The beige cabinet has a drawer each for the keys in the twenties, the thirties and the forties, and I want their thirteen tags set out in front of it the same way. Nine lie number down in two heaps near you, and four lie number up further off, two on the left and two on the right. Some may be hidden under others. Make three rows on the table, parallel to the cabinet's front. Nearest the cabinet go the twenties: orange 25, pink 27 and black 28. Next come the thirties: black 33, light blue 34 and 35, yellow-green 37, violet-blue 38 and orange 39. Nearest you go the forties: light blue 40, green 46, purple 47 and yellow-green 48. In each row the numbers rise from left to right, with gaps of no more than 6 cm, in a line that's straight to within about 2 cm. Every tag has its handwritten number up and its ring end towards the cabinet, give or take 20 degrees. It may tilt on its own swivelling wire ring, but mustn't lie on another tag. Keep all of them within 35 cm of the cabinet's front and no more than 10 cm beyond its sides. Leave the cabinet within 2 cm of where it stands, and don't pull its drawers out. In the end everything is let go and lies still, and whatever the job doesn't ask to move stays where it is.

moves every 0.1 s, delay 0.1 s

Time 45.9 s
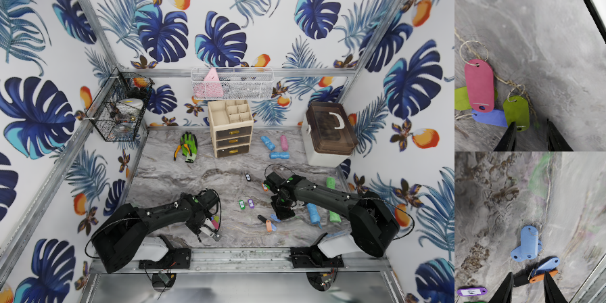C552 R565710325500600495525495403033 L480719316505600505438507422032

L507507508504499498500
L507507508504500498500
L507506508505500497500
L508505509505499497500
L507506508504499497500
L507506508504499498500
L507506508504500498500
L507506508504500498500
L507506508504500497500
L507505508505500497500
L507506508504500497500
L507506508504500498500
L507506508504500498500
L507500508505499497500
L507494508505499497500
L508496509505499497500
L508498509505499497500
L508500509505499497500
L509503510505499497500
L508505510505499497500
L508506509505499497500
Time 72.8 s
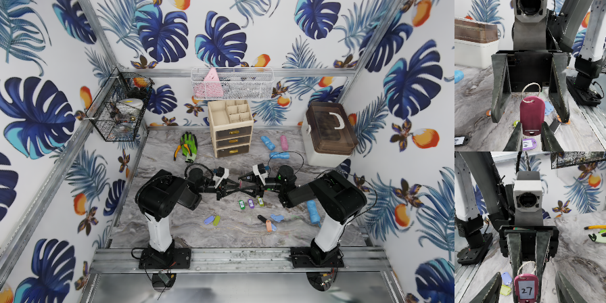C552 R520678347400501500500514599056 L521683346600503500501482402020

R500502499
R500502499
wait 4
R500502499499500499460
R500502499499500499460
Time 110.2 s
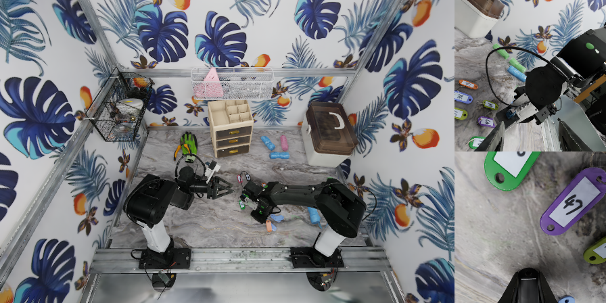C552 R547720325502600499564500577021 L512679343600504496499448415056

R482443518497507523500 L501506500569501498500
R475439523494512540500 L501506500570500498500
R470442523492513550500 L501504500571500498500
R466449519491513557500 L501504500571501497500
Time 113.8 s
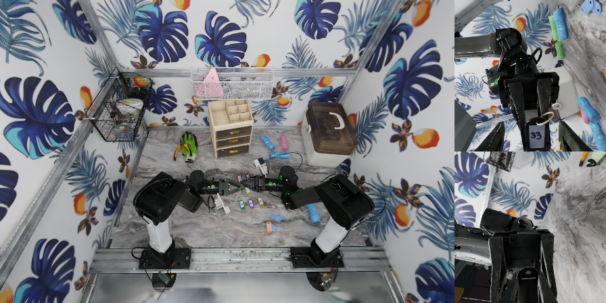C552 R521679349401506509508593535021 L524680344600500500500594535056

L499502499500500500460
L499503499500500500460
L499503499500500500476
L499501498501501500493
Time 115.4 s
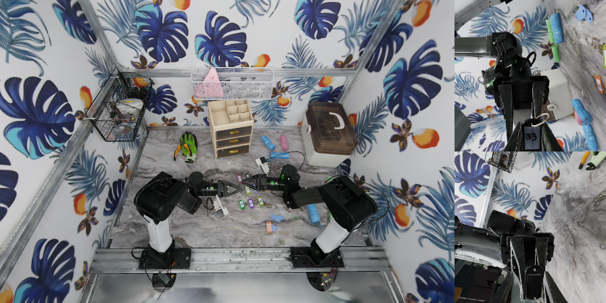C552 R526677350401507510510592538032 L520684343600503502497597525020

R525520474501491479500 L484507510445483508500
R523529471499490475500 L485513512438479509500
R523534468499488469500 L486520514433475510500
R526538463498487465500 L485525514430473511500
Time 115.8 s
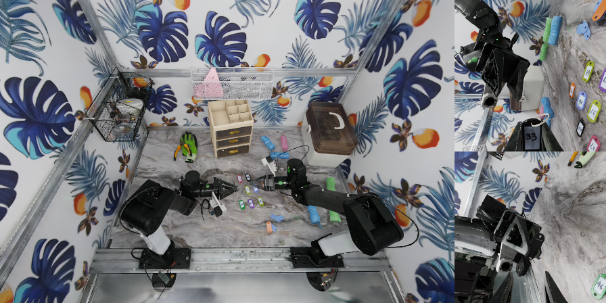C552 R532678346403525506525584547032 L516684344598513514491596475020

R531543456500486456500 L485526514430469511500
R537546449502484448500 L485525513431467511500
R542547444503482442500 L486521514434463511500
R544546441503481439500 L486520513436461511500
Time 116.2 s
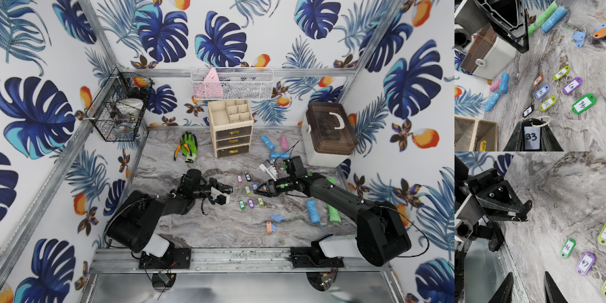C552 R538686337422562499550564558032 L512691348590535526499561420020

R549546444503482438500 L487520510438458512500
R554544449505484438500 L485520508440455512500
R556543455506487442500 L484519507444452513500
R557540460508489446500 L482517507447449514500
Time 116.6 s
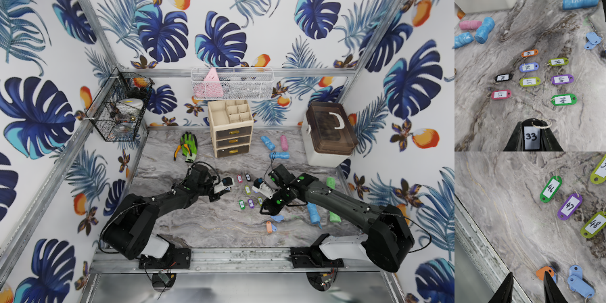C552 R547698320468594494560525576032 L510696351574561530531509405020

R548539472506495461500 L481518507452445516500
R541539482502501473500 L480521506454443518500
R530528493500504483500 L477524504459440520500
R519516497500504490500 L475523504464437522500
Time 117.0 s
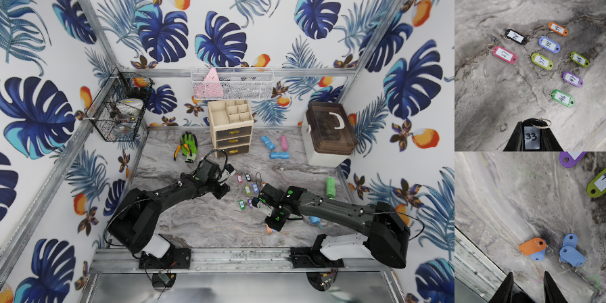C552 R557708314496600499559503581032 L508702353548583527573479435020

R512508498499503494500 L474521504471435524500
R511507496498502495500 L474520504476433526500
R512507494497502494500 L474520503484440525500
R512507494497502494500 L473520502490446524500
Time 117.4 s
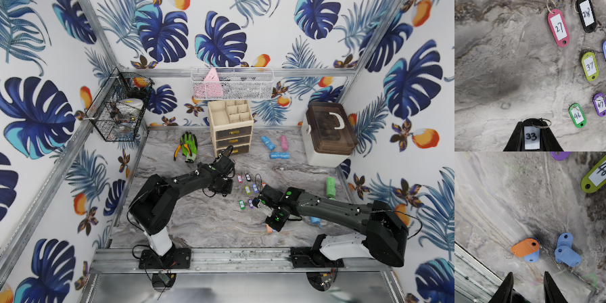C552 R557708315497600502560501580032 L505710356514597520599487491020

R511506494497502495500 L475520499495463518500
R509504494497501496500 L480519500499477513500
R506502495498500497500 L485514501501487508500
R503501497 L489511501502493506500
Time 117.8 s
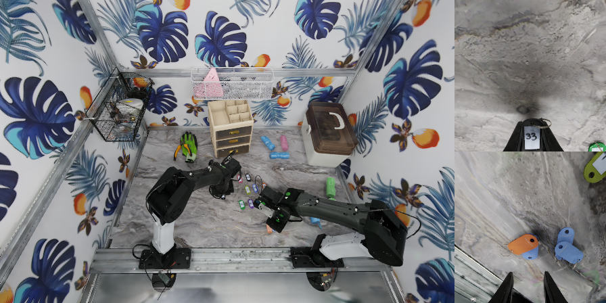C552 R559710314500600500561500579032 L501717355497599515598500520020

R502500498 L491507501502495505500
L493503501502497504500
L494500502502498504500
L493499501502498504500
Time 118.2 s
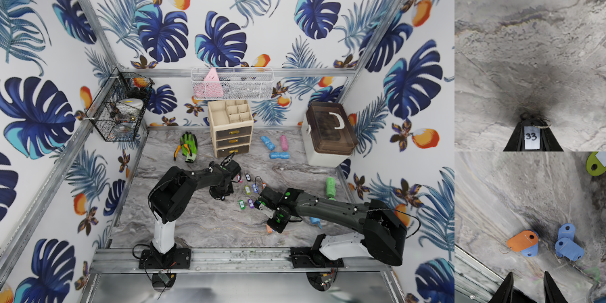C552 R560710313502600499561500579032 L501719355496599515598500522020

L493499501502498504500
L493499500502498504500
L494499500501499504500
L495499499500499503500
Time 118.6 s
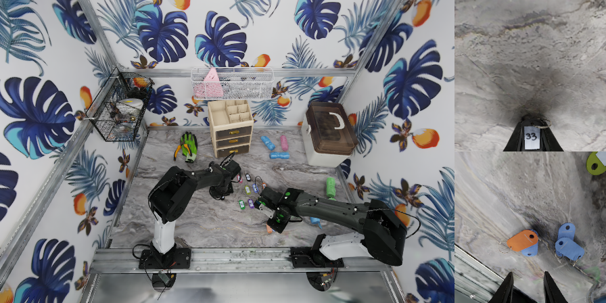C552 R560710313502600499561500579032 L500719356494598517597502523020

L497498499
L498498499
hold
hold
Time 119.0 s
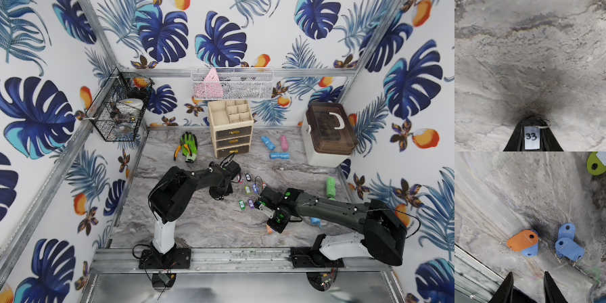C552 R560710313502600499561500579032 L499719355492598517597504524020

L502498501
L502498501
L502498502
L503498502
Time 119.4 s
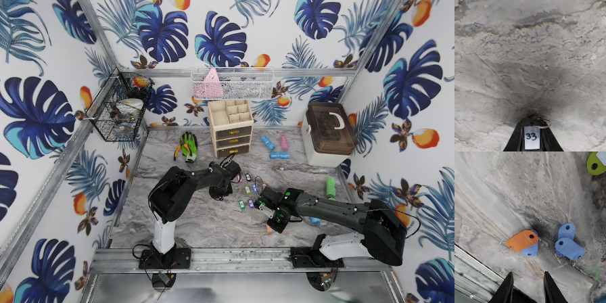C552 R560710313502600499561500579032 L498719355492598516597504524020

L502499502
L502499501
hold
hold
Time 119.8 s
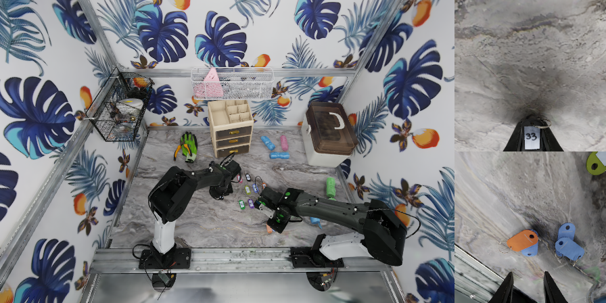C552 R560710313502600499561500579032 L499719356492598517597504524020

R497500503500510500500 L501500500500500500514
R494501504500519500500 L501500500500500500513
R490502507500536501500 L501488500500500500509
R487503509501549501500 L500477500
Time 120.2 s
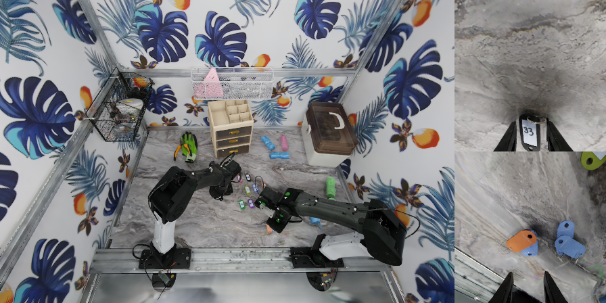C552 R560710313503600498571499570032 L499718356492598516597504524032

R485505510502556501500 L500469500
R485507510502558502500 L499465498
R487510509502546502500 L497472497
R488511508502534502500 L497481496
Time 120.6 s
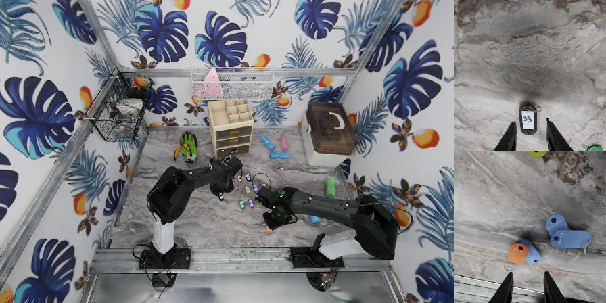C552 R557713315503600498597498526032 L500711357492598517597504524032

R490513506502521502500 L497490496
R493515504501512501500 L497493497
R496515502500506501500 L499493499
R497514500 L499493499
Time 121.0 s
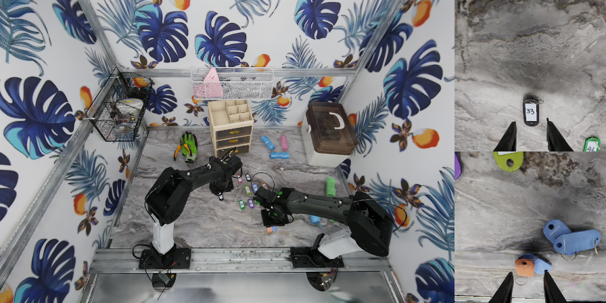C552 R556716316501600499600499509032 L499710356491598515597505524032

R497512500 L500493500
R497511500 L500494500
R498509500 L500497500
R499507499
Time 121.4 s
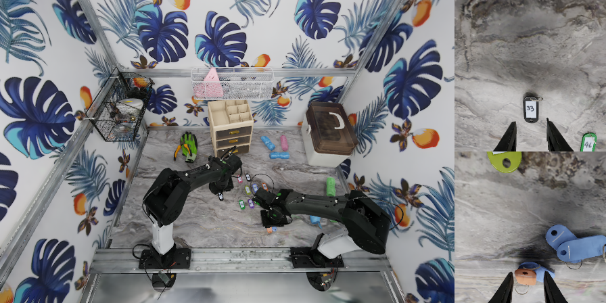C552 R555718317501600499600500508032 L499708356492598517597504524032

R499505499
R499505499
R500505498
R500505498
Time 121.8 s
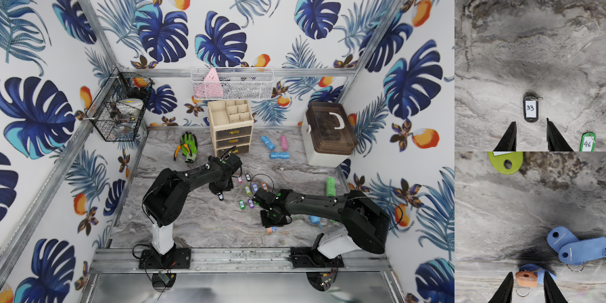C552 R555718317500600499600500508032 L499708356492598517597504524032

R500504498
R499503499
hold
hold
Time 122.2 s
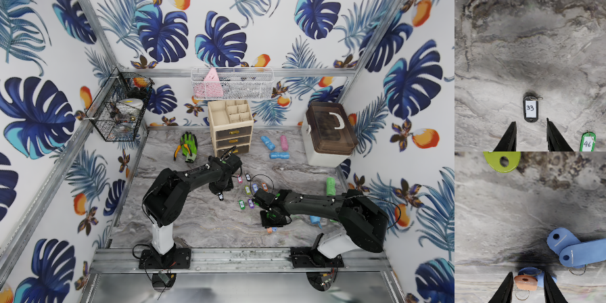C552 R555719317501600499600499508032 L499708356492598517597504524032

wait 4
R501498499
R501497499
R501497499
R501497499
R501497499
R501497499
R500497500
R500497500
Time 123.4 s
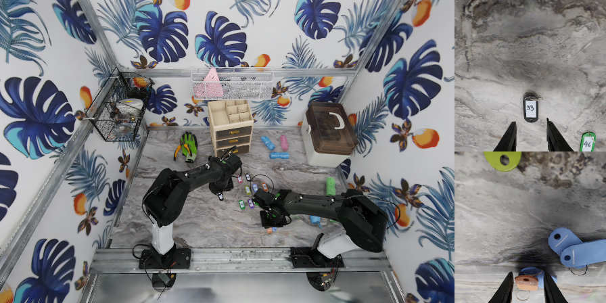C552 R555719316501600498600499508032 L499708356492598517597504524032

R499497501
R498497501
R498498502
R498498502
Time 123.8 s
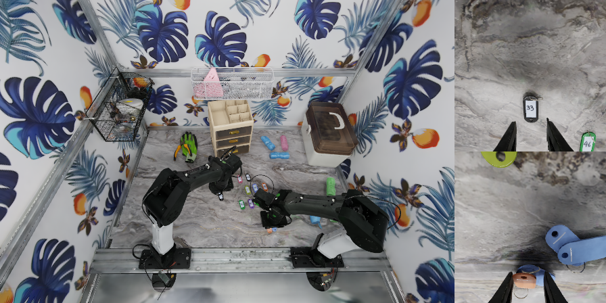C552 R555719316501600498600499508032 L499708356492598517597504524032

R498499502
R498499502
R498499502
R498499502
hold
R500501501501500500481
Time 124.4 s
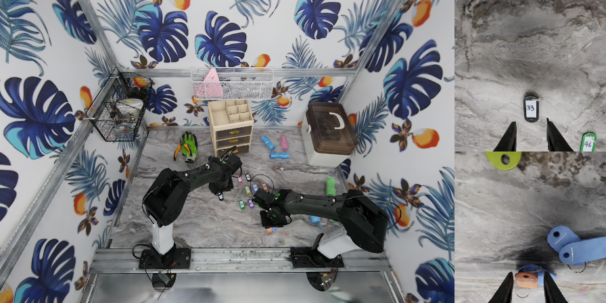C552 R555718316501600498600499508032 L499708356492598517597504524032

R500502500500500500481
R500501500500500500489
R500501500500500500494
R500488500500500500494
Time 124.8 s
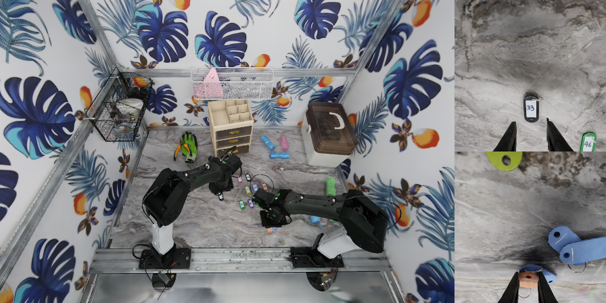C552 R555718316501600498600499508020 L499708356492598517597504524032

R500476500500500500494
R500466500501500500504
R503465498
R507479495498500497500
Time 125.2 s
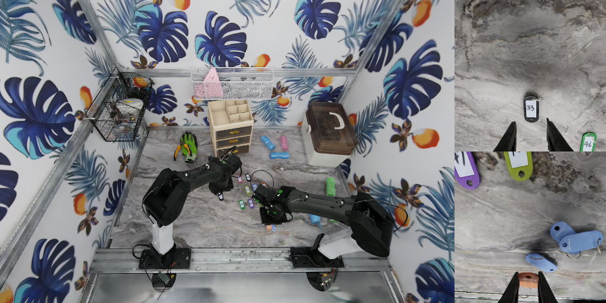C552 R553709318497600501600503508020 L499708356492598517597504524032

R509492493497500495500
R509500494497500495500
R506501496498500497500
R504501498
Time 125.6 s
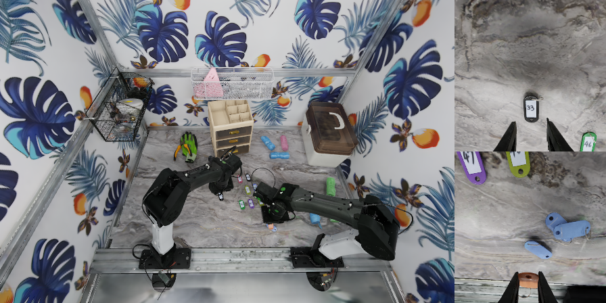C552 R554707317499600499600501508020 L499708356492598517597504524032

R502501499
R502501499
hold
hold
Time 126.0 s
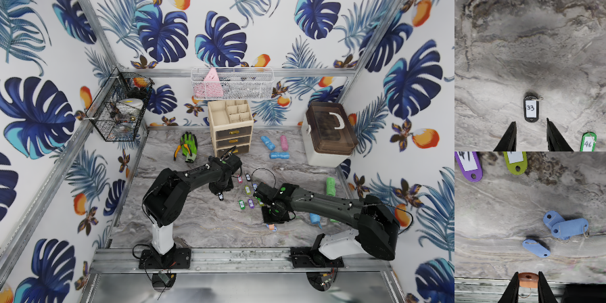C552 R555707317500600499600500508020 L499708356492598517597504524032

hold
R495497506506494500500 L503494498499501491500
R490492511512487500500 L506487497497501483500
R482485519524474501500 L512476496495501466500
R475478528534464503500 L519461500495500452500
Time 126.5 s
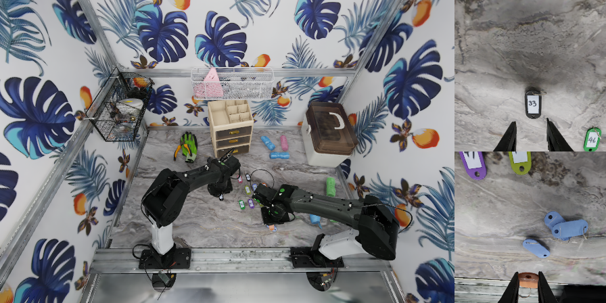C552 R553706317501600505598498518020 L499709352501599510597496525032

R472474534541457505500 L524454501494500441500
R473475536545454505500 L531452500494503435500
R476479535547452503500 L535453498494505432500
R473477536549451503500 L536449496495506429500
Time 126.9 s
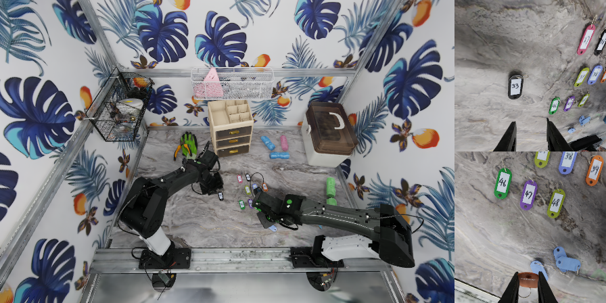C552 R547700323484591539581489558020 L500703351551586504579451536032

R468472536550450505500 L535443498497505431500
R463466535551449506500 L533436500500505434500
R460462534552448508500 L528435504504505443500
R458458532553446509500 L522437505506505451500
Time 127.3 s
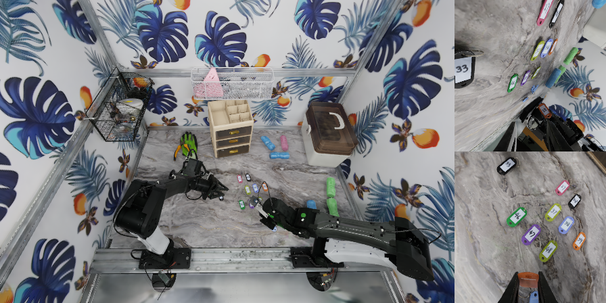C552 R542699331458570558546462580020 L508697348590544502539420546032

R454453528554444510500 L515443506507505460500
R451448523555441511500 L510449504506504466500
R449444518555441512500 L506453501507504472500
R451441514555441513500 L504456499508504477500
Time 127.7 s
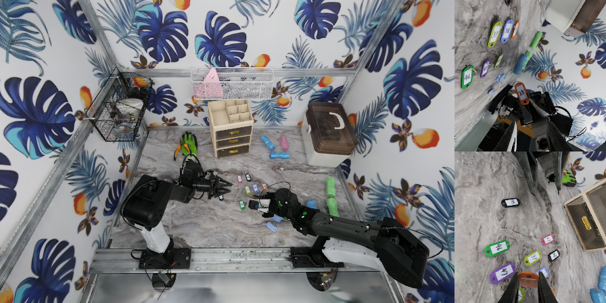C552 R534695342429547552510434574020 L512690350598518503514414549032

R457442507548449513500 L502460498510504482500
R463439504543457513500 L500466497511504488500
R475450496532470511500 L499472497511503492500
R485467491522481508500 L498479497509503495500
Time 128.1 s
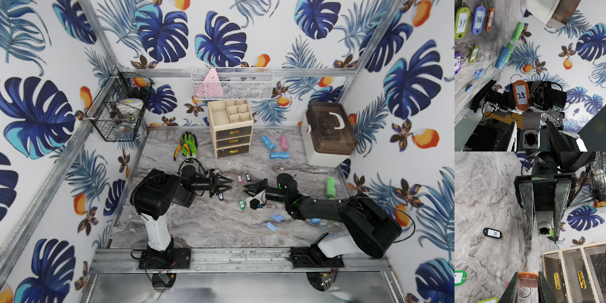C552 R523685347409526531492413549020 L513684351600506503504412547032

R493481490513489506500 L498484497508503496500
R496487494509493504500 L498487497508502497500
R498490496507495504500 L499489498507502497500
R499491497506496503500 L499492499505501498500
